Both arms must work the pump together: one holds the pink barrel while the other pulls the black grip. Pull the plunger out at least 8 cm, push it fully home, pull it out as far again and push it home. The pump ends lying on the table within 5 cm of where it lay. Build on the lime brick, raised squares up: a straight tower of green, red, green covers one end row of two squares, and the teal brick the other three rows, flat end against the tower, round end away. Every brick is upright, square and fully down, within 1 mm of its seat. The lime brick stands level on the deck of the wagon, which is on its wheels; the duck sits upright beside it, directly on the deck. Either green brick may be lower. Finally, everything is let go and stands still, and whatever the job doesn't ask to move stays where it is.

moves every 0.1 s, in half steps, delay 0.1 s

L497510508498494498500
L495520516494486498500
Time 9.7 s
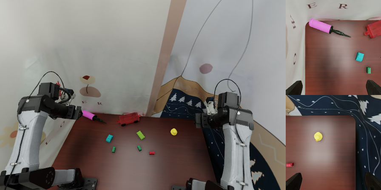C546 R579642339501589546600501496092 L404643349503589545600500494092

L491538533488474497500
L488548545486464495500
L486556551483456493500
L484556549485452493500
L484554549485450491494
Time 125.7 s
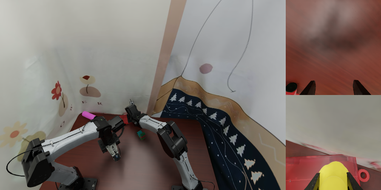C546 R479702391481570568596500527038 L453689321499600500420499441055

R502504498
hold
hold
hold
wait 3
R498498500500500500525
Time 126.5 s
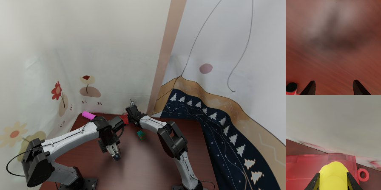C546 R480703390481571568596499528038 L453689321499600500420499441055

R500498500500500500525
R500498500500502500514
hold
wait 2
R498480502
R498462502
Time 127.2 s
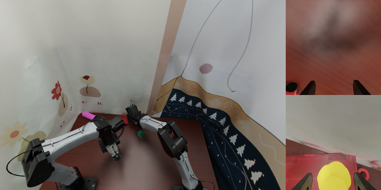C546 R480704390481572567596499528062 L453689321499600500420499441055

R493426509
R487394515508500505500
R484386519513500509500
R504382506507500507500
R525380492500502506500
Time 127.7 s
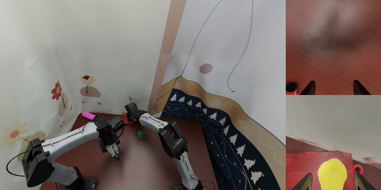C546 R481699389484576563596496528062 L453689321499600500420499441055

R522388498505502510500
R530402496503502512500
R547428480495500508500
R560448467488500505500
R569462458484500503500
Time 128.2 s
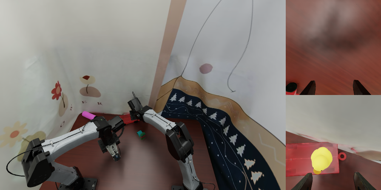C546 R489690385487581558596497527062 L453689321499600500420499441055

R571474454482498501500
R568478452482496499500
R568478452482496499500 L511500509
R568476452482496499500 L523500516
R567476455482496501500 L532500526
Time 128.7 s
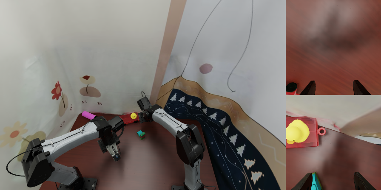C546 R505690375491589544597497525062 L453689321499600499420499441055

R567478455482496501500 L551500540
R566482453482494501500 L566500551
R566484451482494499500 L575500556
R566484451482494499496 L579502556
R566484451482494499500 L581502554
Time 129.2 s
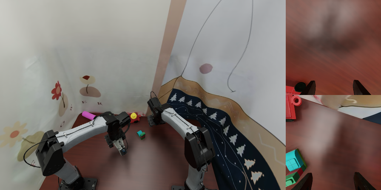C546 R521690365495596528597497525061 L461690330498600499420498440055

R564486453484494501500 L580502550
R566486453484494499500 L580504550
R566488451482494499500 L578506548
R566488453482494499500 L578508546
R566490453482494499500 L578508546
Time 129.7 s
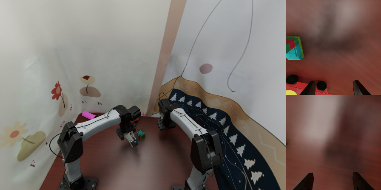C546 R537691355499599511597498525059 L475690341500600500420500439055

R566490453482494499500 L578508546
R566490453482494499500 L578510546
R542488469492494501500 L576520542
R517488485498492504500 L571528536
R499486492502492504500 L561532529
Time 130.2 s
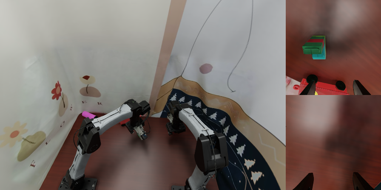C546 R550691347502600497597498525059 L488690351500600500420500439055

R498486494502496504500 L550528520
R498486494 L537530511
R498486494 L528534504
R498488496 L522536500
R500492496 L520538498
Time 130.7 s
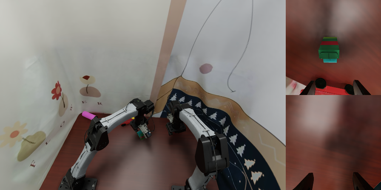C546 R550690347501600499596499527059 L493694355500600500421500439055

L518542495
L515548493496504504500
L513550491494504504500
L513550491494504504500
L513544489494504504500
